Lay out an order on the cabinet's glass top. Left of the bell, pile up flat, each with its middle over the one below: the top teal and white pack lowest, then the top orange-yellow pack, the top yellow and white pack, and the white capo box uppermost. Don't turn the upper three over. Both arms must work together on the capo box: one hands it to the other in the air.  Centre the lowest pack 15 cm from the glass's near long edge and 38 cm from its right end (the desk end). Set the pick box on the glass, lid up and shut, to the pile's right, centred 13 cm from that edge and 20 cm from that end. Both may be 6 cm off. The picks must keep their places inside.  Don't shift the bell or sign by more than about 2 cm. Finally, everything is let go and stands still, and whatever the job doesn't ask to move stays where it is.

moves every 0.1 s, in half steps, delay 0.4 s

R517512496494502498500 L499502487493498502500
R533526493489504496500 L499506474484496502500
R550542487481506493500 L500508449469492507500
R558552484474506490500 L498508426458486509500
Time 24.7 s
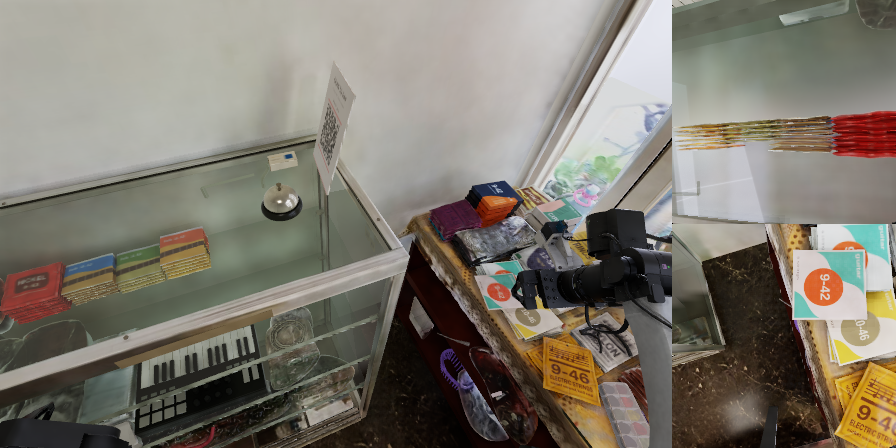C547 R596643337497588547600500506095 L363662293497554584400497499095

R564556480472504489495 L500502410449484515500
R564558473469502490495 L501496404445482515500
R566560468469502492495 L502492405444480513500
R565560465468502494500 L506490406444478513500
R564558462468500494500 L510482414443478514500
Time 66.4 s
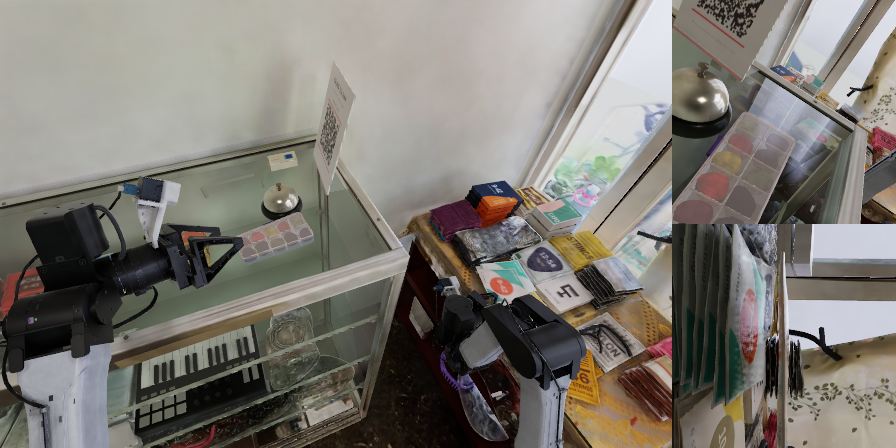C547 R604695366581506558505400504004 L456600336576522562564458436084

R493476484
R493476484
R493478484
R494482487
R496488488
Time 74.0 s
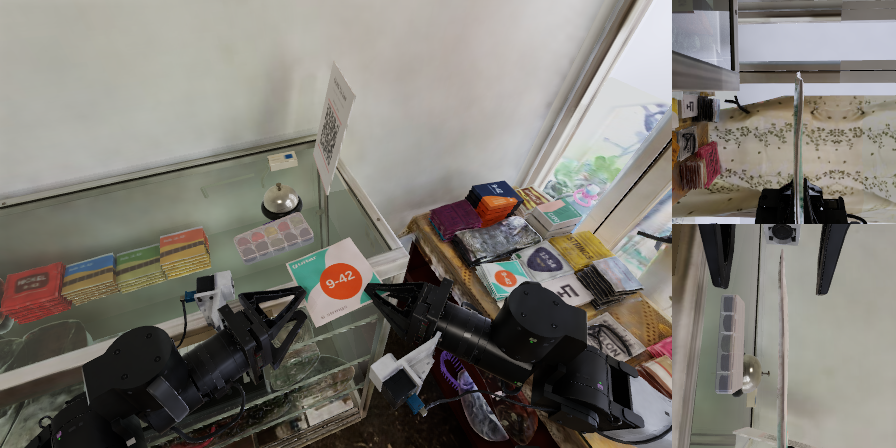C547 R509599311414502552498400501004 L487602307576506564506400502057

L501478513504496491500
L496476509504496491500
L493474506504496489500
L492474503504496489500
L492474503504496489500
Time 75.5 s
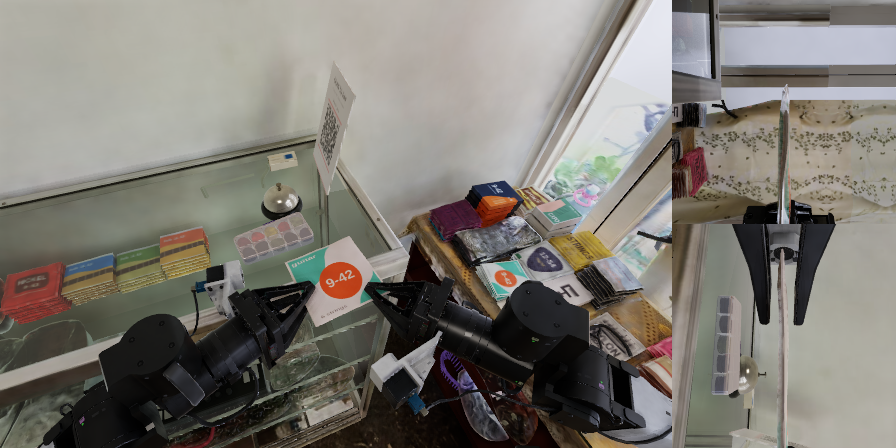C547 R509599311414502551498400500004 L489599311576502566502400501011

R500504500
R500504500
R502504501
R502506501
R502504501
R502506501
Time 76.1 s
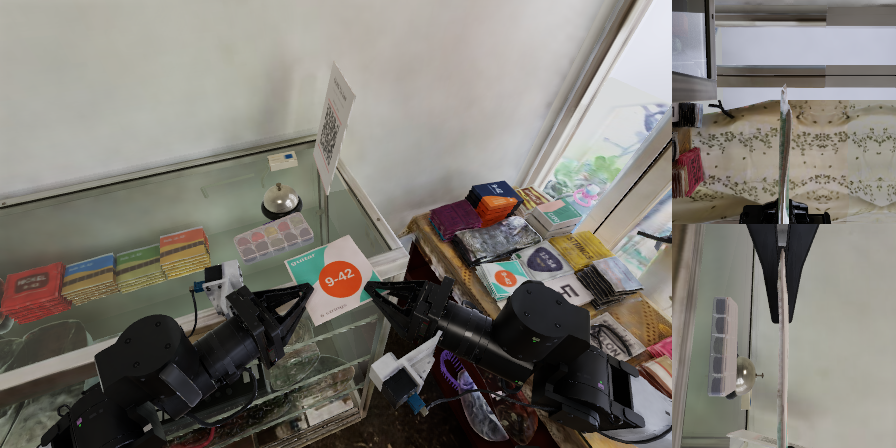C547 R508598311414501551499400500004 L489598311575501566501400501004

R502506501 L502504501
R502506501
R502506501 L502504501
R502506501
R501504498
R501504498
R500504500
R502504501
R502504501
R500504500
R500504500
R500504500
R500504500
R500504500
R500504500
R500504500
R500504500
R500504500
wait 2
R500504500500500500523
R500504500500500500524
R500500500499500502517
R497492501 L500490500500500494498
R495492502 L500488500501500492498
R495492502 L500488500501500492498
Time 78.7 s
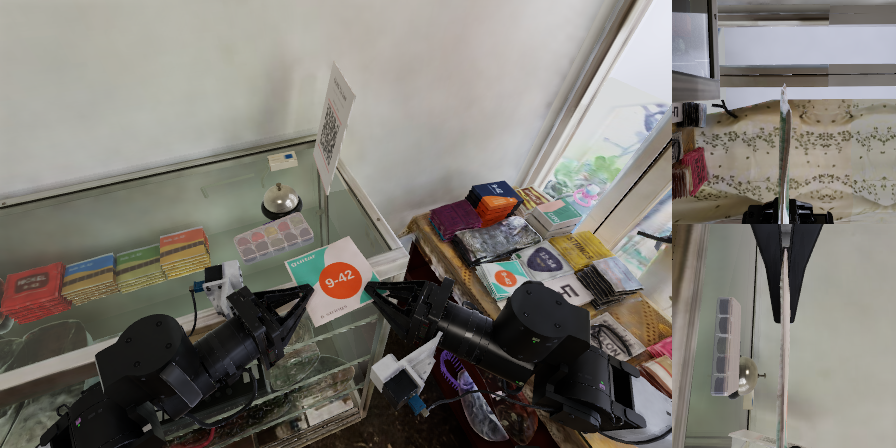C547 R509599311414502551497400500017 L489599311576503565503400501004

R515492506500510504500 L500488500501500492498
R534492511500522504500 L500490500499500491498
R561494515499538504500 L479492511498490495498
R578494515499546504500 L458496520496480500498
R588514521493552502500 L444494528495472502498
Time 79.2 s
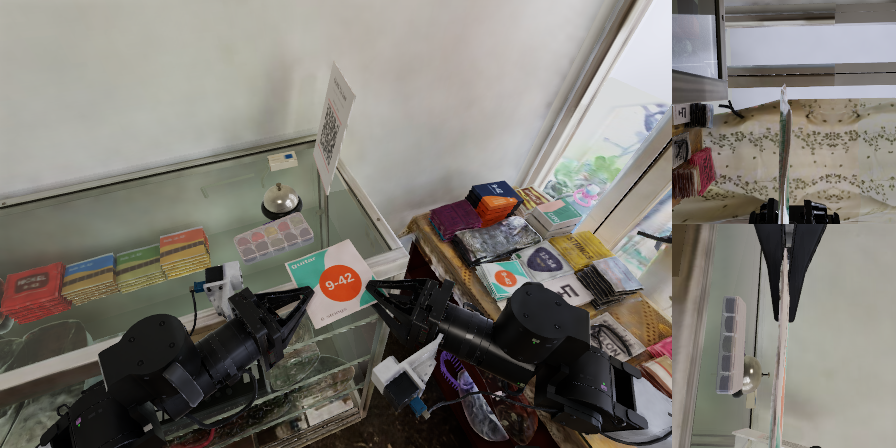C547 R509600311414503551496400500026 L489600311576504565505400500004

R593538531487554499500 L433492530494466504498
R569542531486544497500 L445492522495472502498
R563552531484542496500 L446496522494472504498
R562556528484540498500 L446498524494472504498
R556556522484536496500 L447496520494474504498
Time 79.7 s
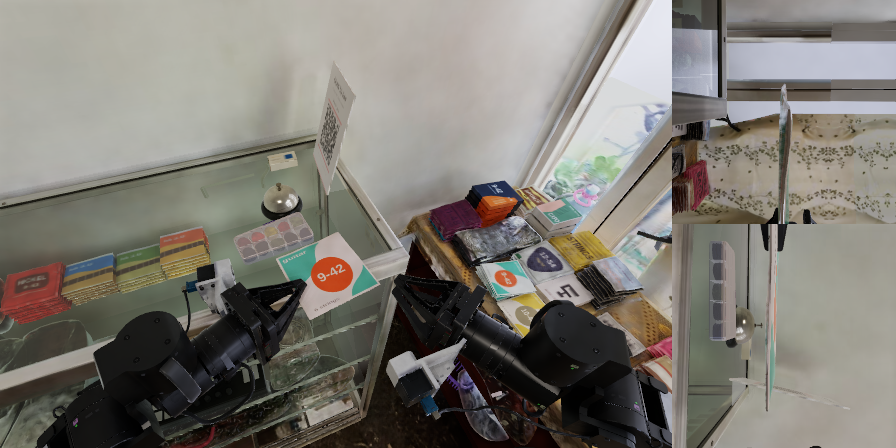C547 R518598312425500566500400499026 L486599313572503570503400502004

R560558521484536498500 L446496522496474505498
R562560522485538501500 L448498523493472506498
R557560520485536499500 L453500523493474506498
R557564520485538499500 L453500523493474506498
R560564521485540501500 L449502526493472506498
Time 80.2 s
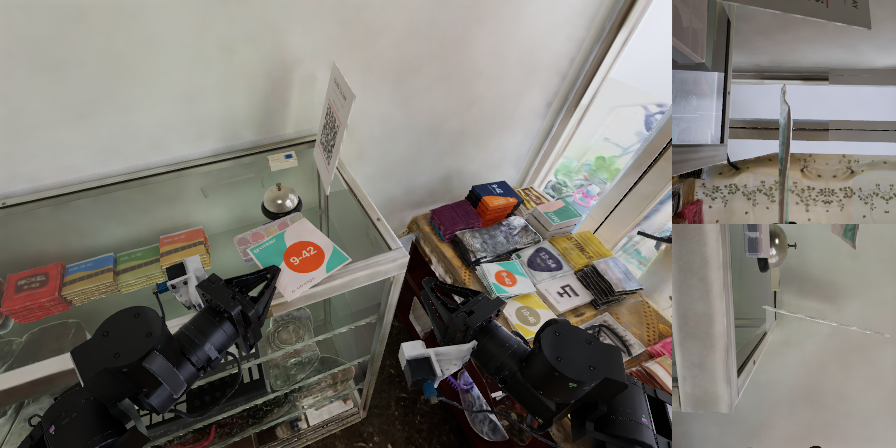C547 R532608317446508584498400508026 L477597318558505581502400504004

R555562519487536501500 L453502523494474504498
R557566520487538499500 L452498520494474504498
R559568519487540501500 L449498521494472504498
R557562518489538500500 L450498517494474504498
R560566517491540501500 L450500519492472503498
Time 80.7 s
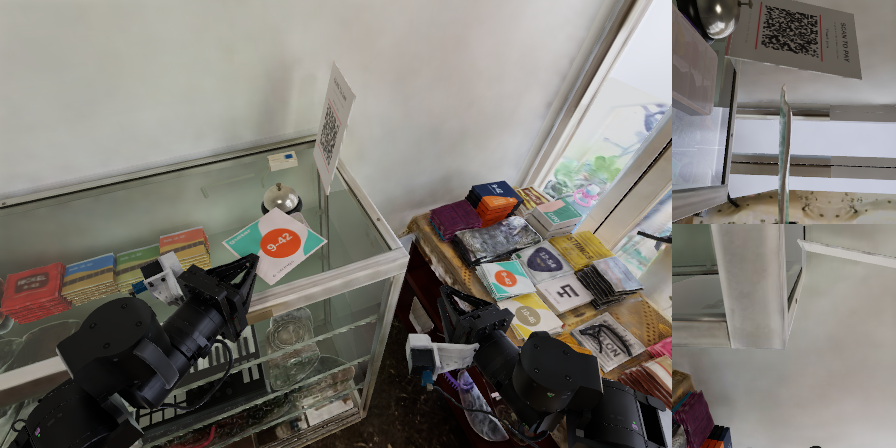C547 R541619321465515592500401517026 L469596322545506589503400506004

R562568517491544501500 L448502518492472505498
R558562516493540502500 L452500518492474503498
R561562515494542500500 L449504517492474505498
R561568513494544500500 L449504515492472505498
R556564511494540498500 L453504512492474503498
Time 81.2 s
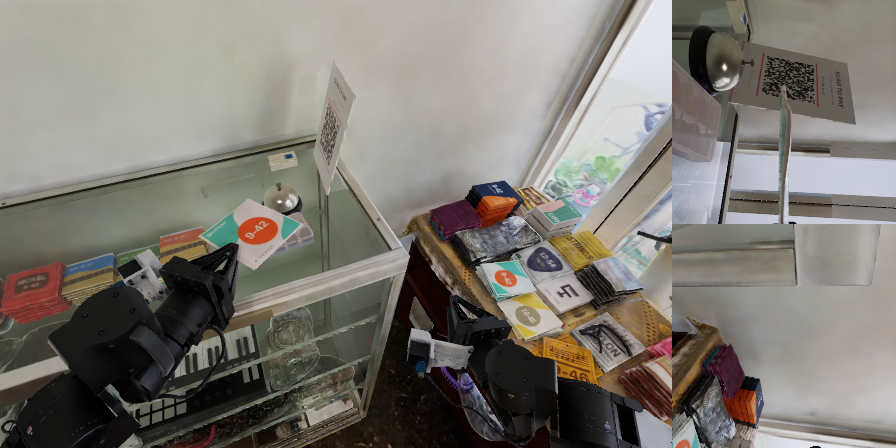C547 R549632324485522596504403523026 L461594326531508595502400508004

R558568512497540497500 L451504511492474503498
R563568509499542497500 L446506513492472503498
R559562508499540497500 L448506512492474503498
R560562506499542497500 L451508511490474505498
R562564505501542496500 L451508509490472505498
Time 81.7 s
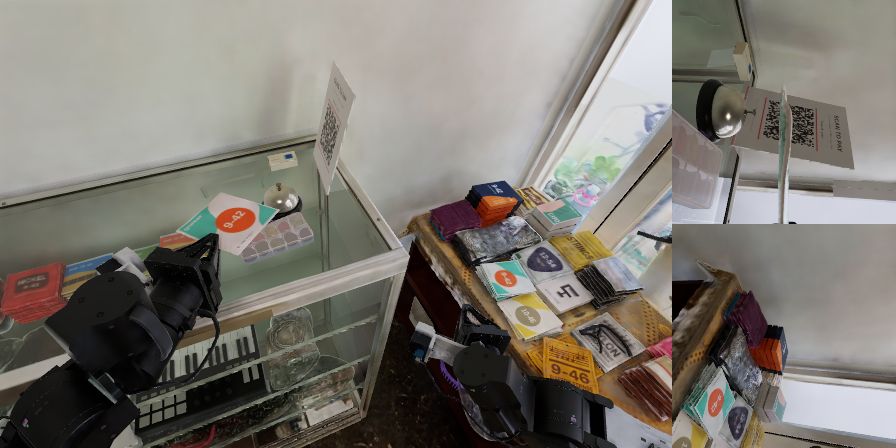C547 R559645327508527596510404526026 L453593329516510598502401510004

R561560502501540496500 L454508508490474505498
R565560499502540494500 L452514507488472504498
R567556498504542495500 L446516507488472504498
R565552497505540493500 L451514505489474502498
R567556494505540491500 L452518503486474503498
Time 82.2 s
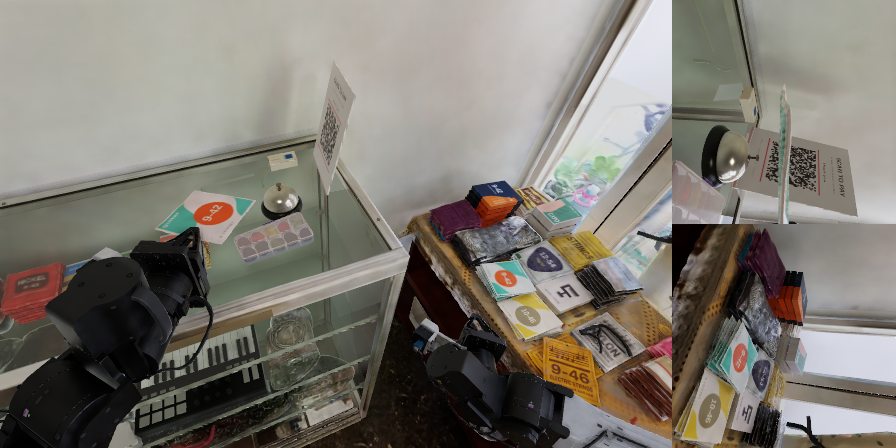C547 R568659329531530590514405527026 L446593332501513599501401513004

R570554491507540492500 L454520502486474503498
R566550489507536492500 L454522502486474503498
R568548485505538491500 L453530499483474504498
R569548484506538490500 L454532497483474504498
R565544482506536490500 L457528494483476504498
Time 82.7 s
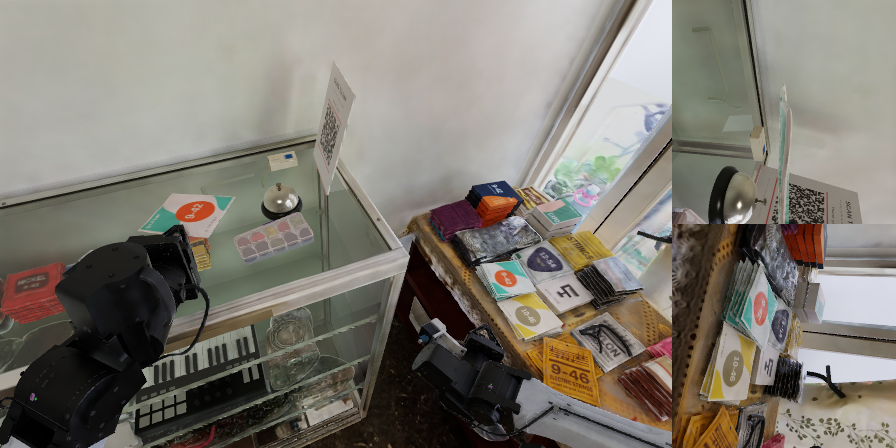C547 R578672330553530580519405524026 L439595335487518598499402518004

R569544477504536489500 L460534493483476504498
R568542473507536488500 L460540493481474504498
R563538475505534487500 L462540492481476504498
R563540469504534484500 L469544492481480504498
R564538467504534484500 L473546492483484504498
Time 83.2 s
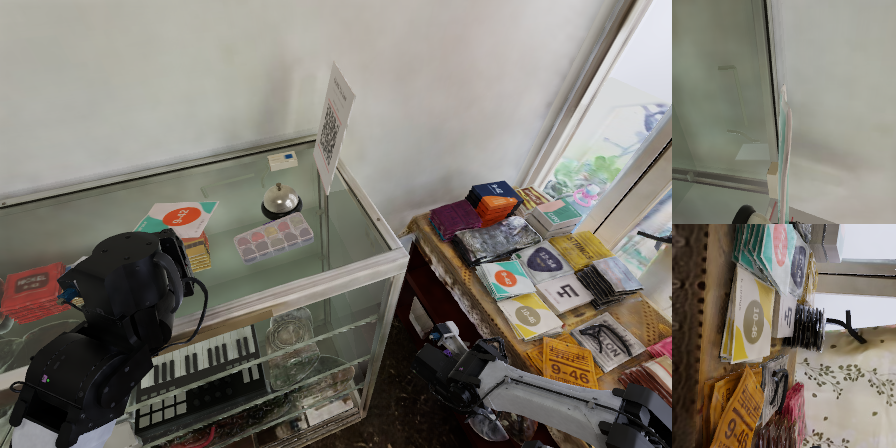C547 R589685329571529564523404518026 L433599337474524594497403524004

R560534467502530484500 L478544491485488505498
R557532464502530484500 L481544493487490506498
R550526464501526485500 L482536491490490505498
R546524464499524485500 L483528489492490503498
R537516469499520487500 L483520487495492502498
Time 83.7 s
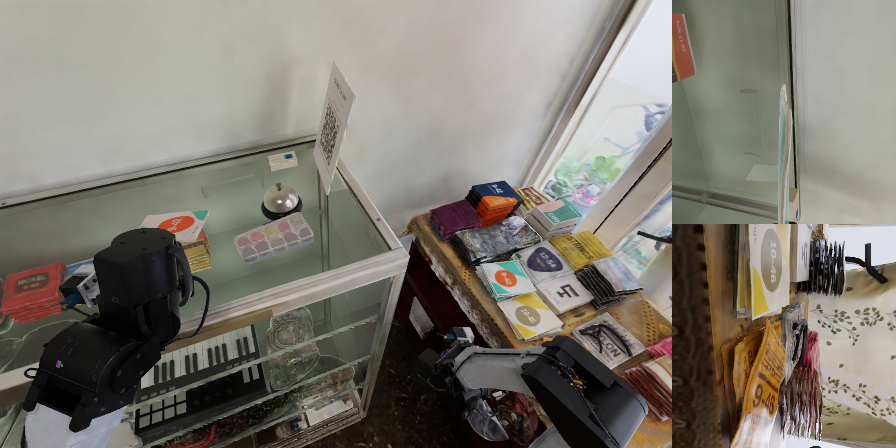C547 R601697324586525545523403510026 L429604337466530589495405530004

R526504478496512488500 L485512488497492503498
R520500482494510489500 L485514490497494503498
R519498484492508488500 L487512491497494503498
R520500482488510487500 L487514491497494503498
R518498481488508487500 L488512491497494503498
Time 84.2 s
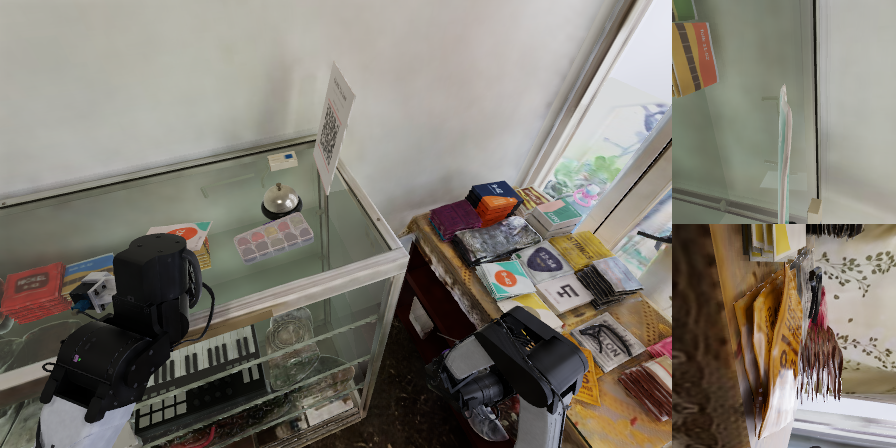C547 R609706319594520529520402503026 L429610338464534587495406535004

R515496482487508489500 L488512493499494504498
R515496482487508489500 L488510493499494504498
R518496481485508488500 L488510491499494504498
R515496482485506488500 L488506491499494504498
R512490485485504490500 L488506491497494503498
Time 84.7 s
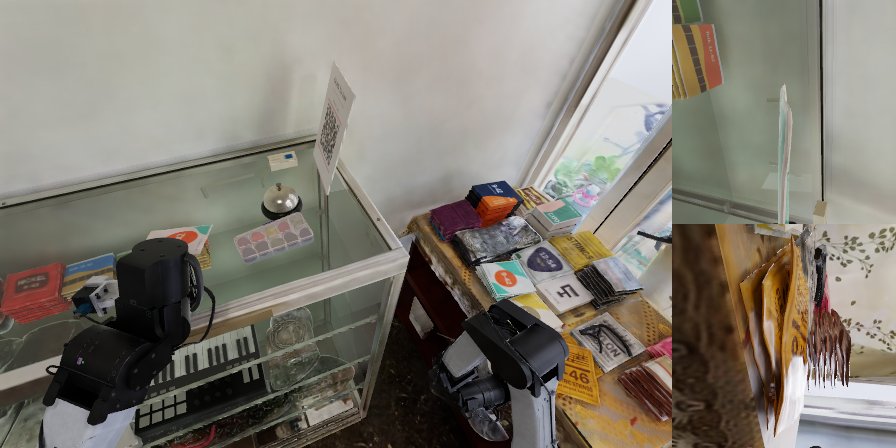C547 R612709317595518524519402498026 L429612337463535586495407535004

R509486488485502490500 L488504491497494503498
R506484490482502491500 L488504491497496503498
R506484490482502491500 L488504491497496503498
R506484490482502491500 L490504492497496503498
R506486490482502491500 L490504492
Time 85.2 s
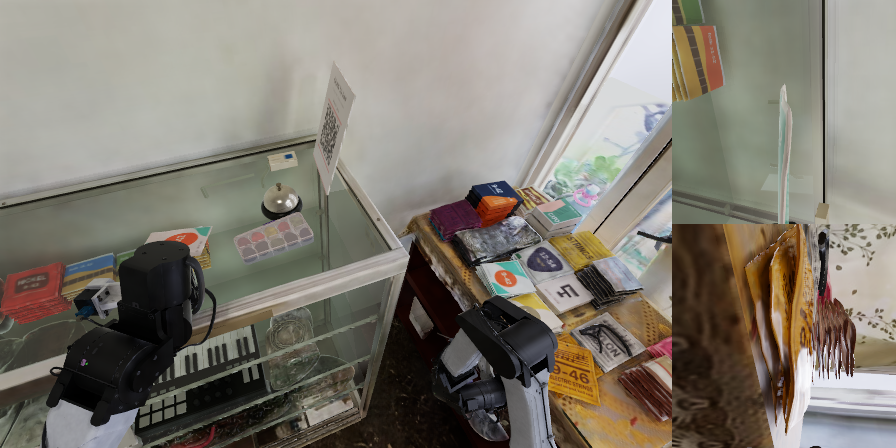C547 R613711315596516521517402496026 L428613337463534586495406535004

R506488490484500492500 L491504495
R505490493488500493500 L491506495
R502492494493500497500 L495504496
R501494498 L497502497
hold
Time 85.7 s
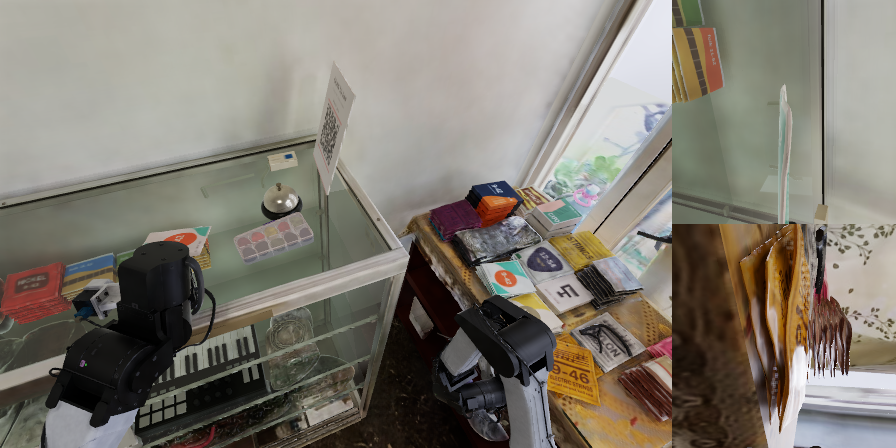C547 R614710315597515519515401499026 L428613337462534586495406535004

hold
hold
hold
R506502502 L502502501498500499514
R514502503 L502504501497500497514
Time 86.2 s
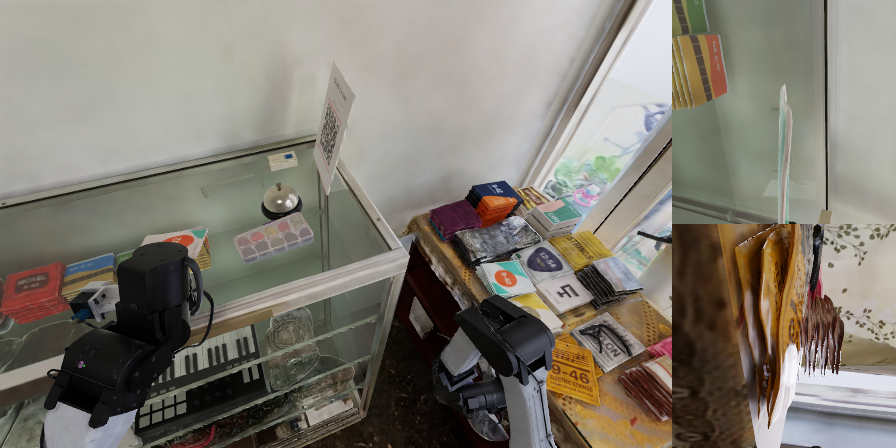C547 R614709314597514519513401504026 L427614336461535585495407536004

R519504505 L501508503490498492525
R519504512506496500500 L500506504487496484515
R516506519506494500500 L502506505485496479518
R515506521506494500500 L505518508479498477511
R513506522508494501500 L507524505477500476510
R508504523509494499500 L506520502480500475500
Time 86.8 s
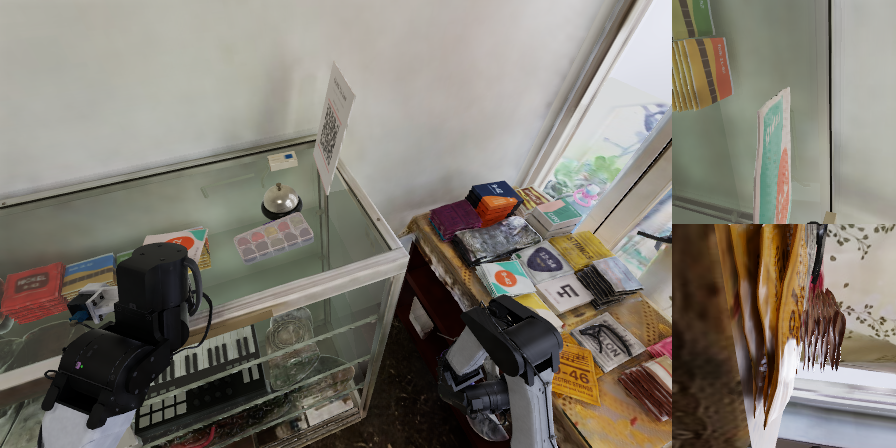C547 R617709313598514516513401506026 L426614335460537584494408538026

R506502524509492499500 L514520492485500479500
R505502521510492497500 L519514479491502484500
R505498519510494497500 L526510465495502490500
R505498521510494497500 L529504458498502493500
R507498522511496498500 L528476451508510497500
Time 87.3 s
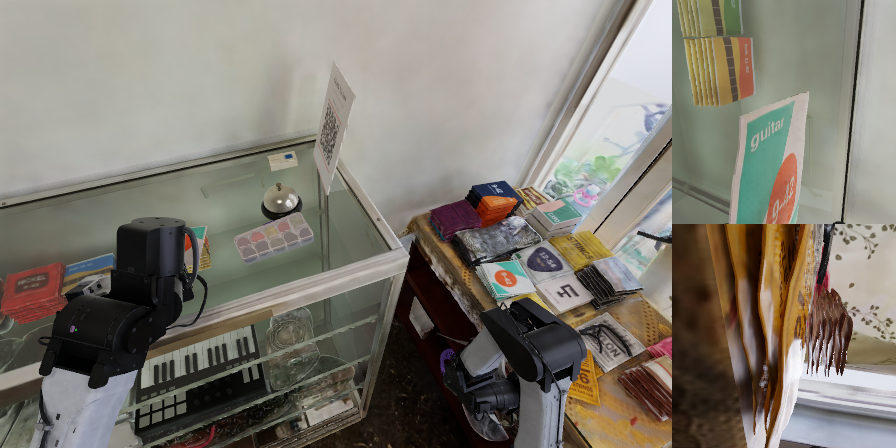C547 R620710313598516516515401507026 L425614338461550577483414548044

R507496522511496498500 L520452448517516500500
R506496524511496498500 L518432447522522504500
R506496524512496496500 L523424447525528507500
R507494522512496496500 L517448468517522506500
R506492524512496496500 L509476487506512507500
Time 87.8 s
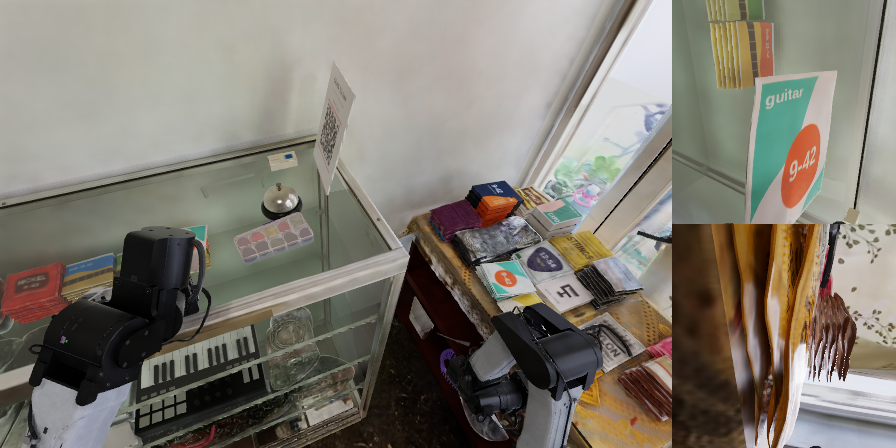C547 R622710313597516516515402509026 L430616332466554577482416551044

R506490524512496496500 L506496502500504504500
R505490526515496495500 L509502510
R507490526515498495500 L508502507
R510490525519500496500 L508502507
R508490524520502497500 L508502507
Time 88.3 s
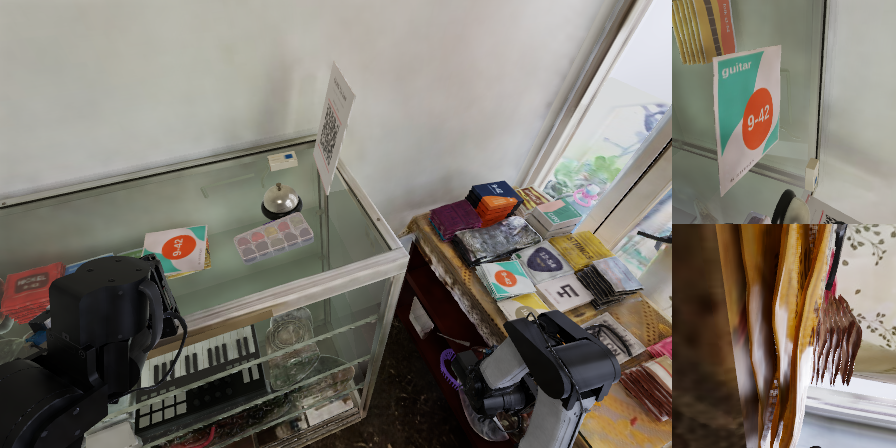C547 R624711313597517517516402510026 L431603322476541588489409539044

R508490524524506499500 L505502504
R508490523526508499500
R508490523528508500500
R508490523528508500500
R508490523528508500500
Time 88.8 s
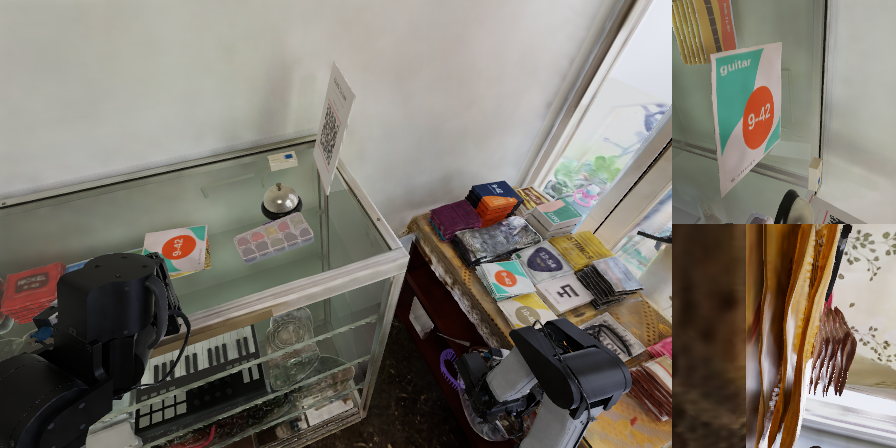C547 R624711313596517521513402517026 L432604323477542588490409541044

R508490523530508501500
R508490523530508501500
R508488523530508501474
R508488523532508501474
R508480523530508499490
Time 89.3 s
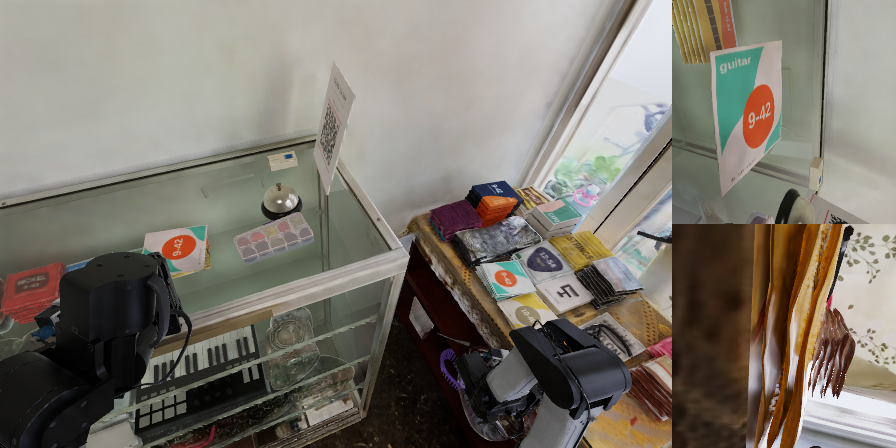C547 R624711313596516521513402518026 L432604323477542588491409541044

R499488519520502503494
R497480518516500504494
R496472516514500503494
R493460512511500504494
R490456509507500503495
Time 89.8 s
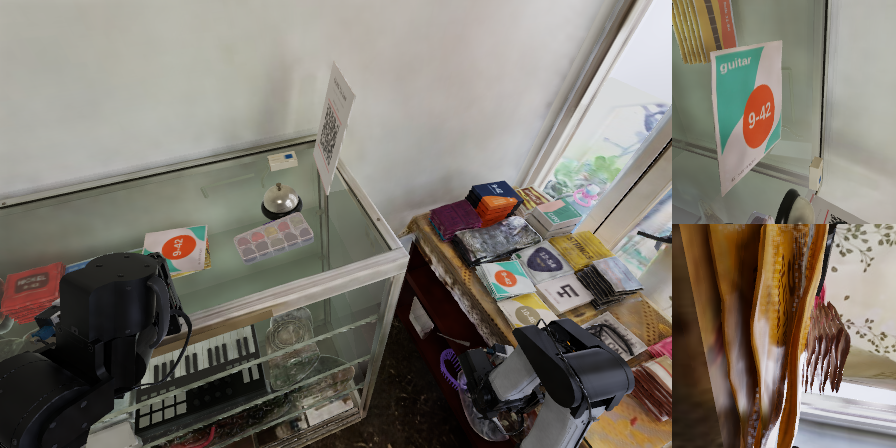C547 R625710314597514519512401511007 L432604323477542588491409541044

R490464505
R490468498
R489472496
R490468498
R491468501507498498495
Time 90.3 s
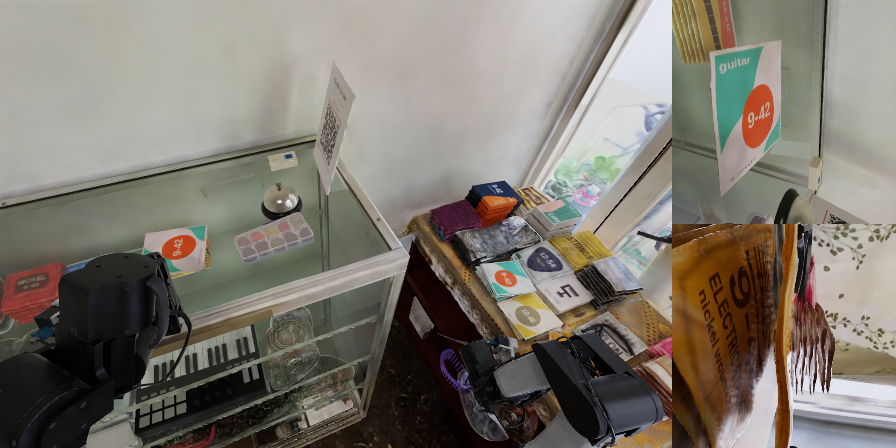C547 R625704316597515519514401505006 L432604323477541588490409540044

R490472503507498498495
R490474505507498498495
R489474506507498498496
R490474505506498500495
R492482505506498500495
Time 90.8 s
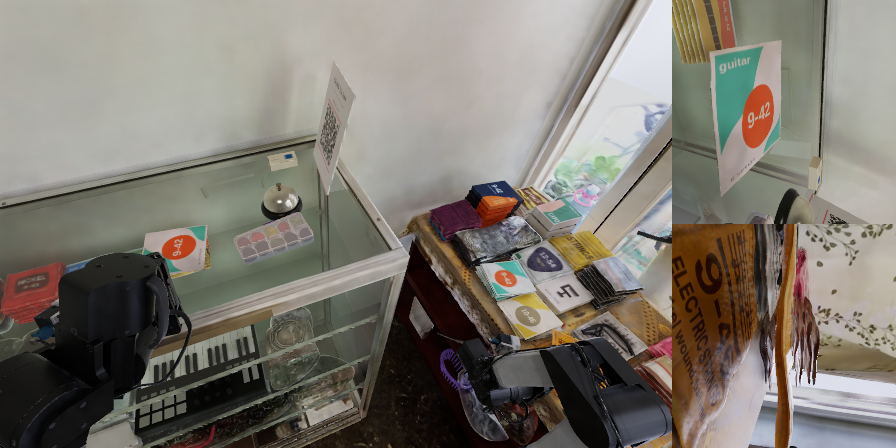C547 R624699315597515517514401507006 L432604323477541588490409540044

R493488506506498500496
R493490506507496498495
R492492510509496499496
R494492510509496499496
R494492510509496499496
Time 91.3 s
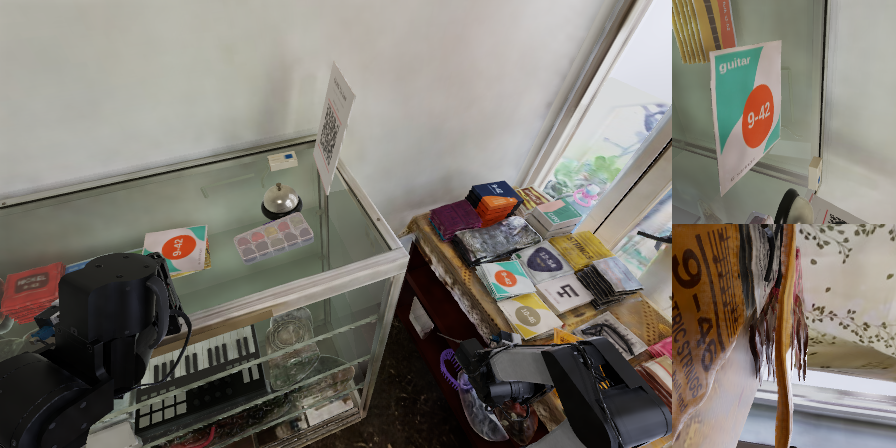C547 R623696315597515517514401507006 L432604323477541588490409540044

R494492510507498498495
R496494509506498500496
R498496506
hold
hold
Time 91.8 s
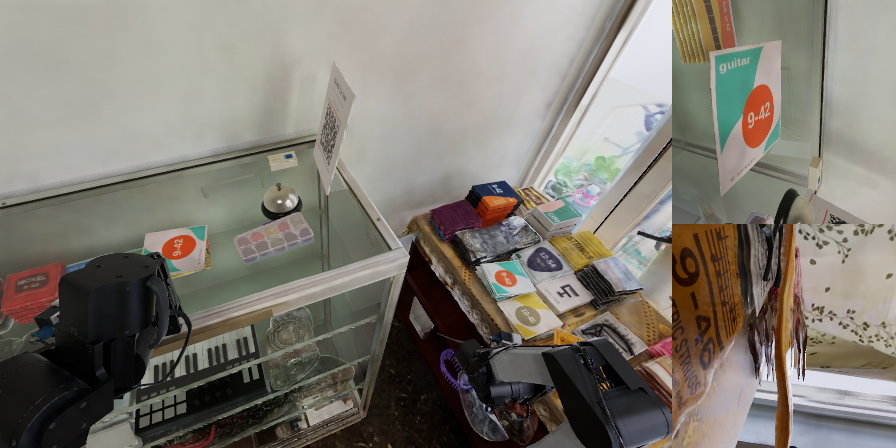C547 R623695315597515517514401506006 L432604323477541588490409540044

hold
R487480517501492503496 L505496498502504501500
R473460532502484507496 L512494496503508499500
R469458535503484508496 L512494496504508500500
R465450540502480511496 L512492496504510500500
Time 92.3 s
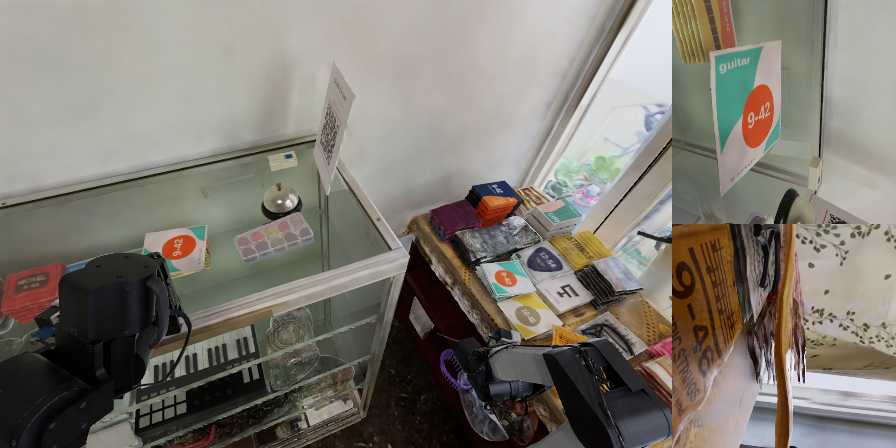C547 R622695316597515518515401503006 L432604323477541588490409540044

R462448537496478516496 L512492496504510500500
R455440538495474519496 L514492497504512500500
R466456534496480516496 L513494499502512501500
R465458529492478514496 L518496498502514501500
R463456524490474515496 L523494496504516500500
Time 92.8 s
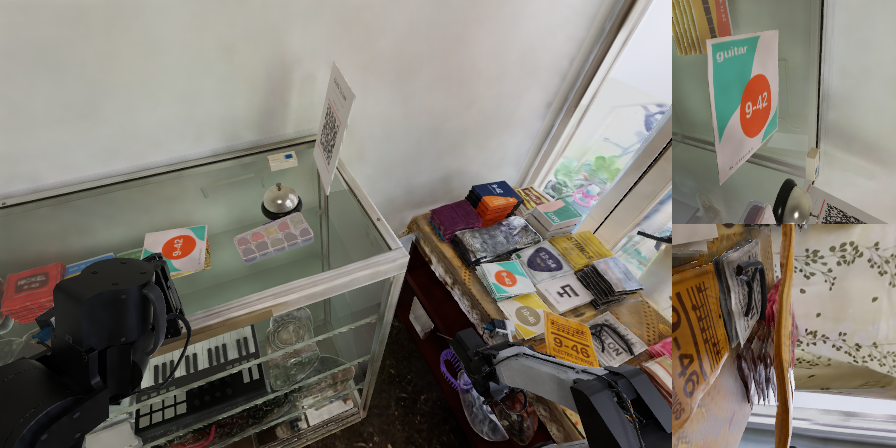C547 R618687321594517529518402500006 L434603322480540590491408539044

R457444528497470520496 L524492494504518500500
R454432530500466522496 L526490493507520498500
R451432526497462520496 L528488494507520498500
R457446522494466515496 L527490496506520500500
R455440523498462516496 L530490494506522500500
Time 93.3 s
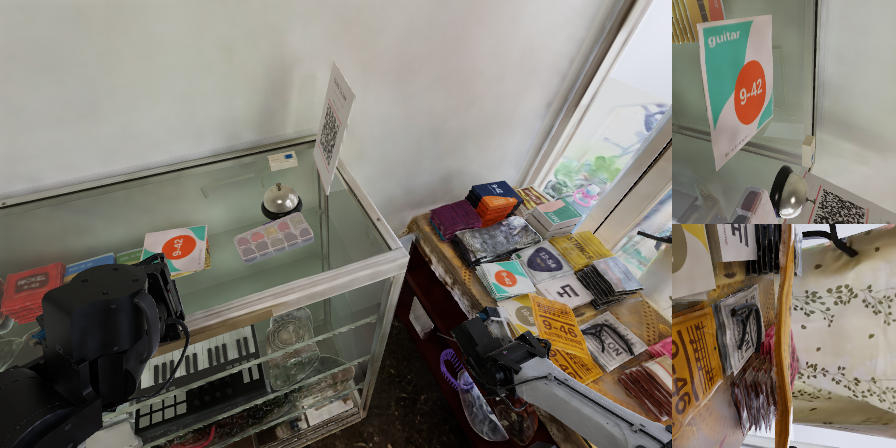C547 R612677325588524541525403503006 L435602321484538591492408537044

R451438522498458516496 L531490493509522499500
R456446520501464515496 L528492494507520498500
R451434522505460515496 L529490492507520498500
R447432520506456513496 L531488493509522499500
R453442521508460514496 L528490494506520500500
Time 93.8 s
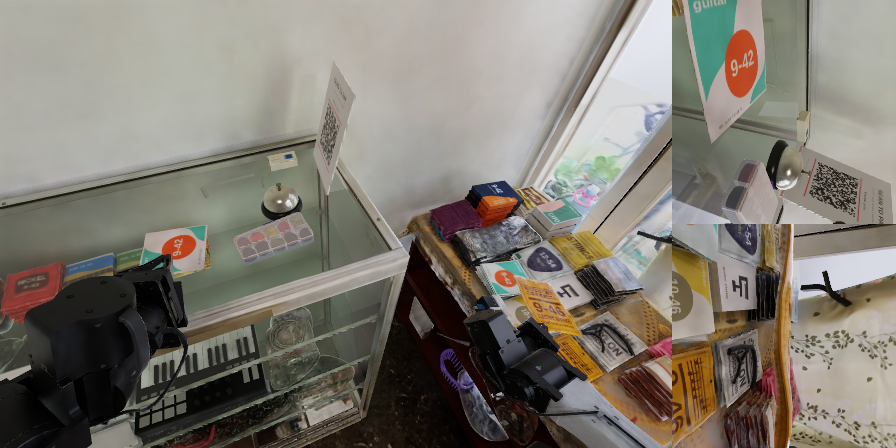C547 R604663328574531560534406508006 L439601320495534594495406534044

R450428519513458516496 L527490491507520498500
R443420521514454514496 L530488490509522499500
R447428520515460512496 L527490491507520498500
R441420520517456511496 L530490490509520499500
R437416519520452510496 L531488491509522499500
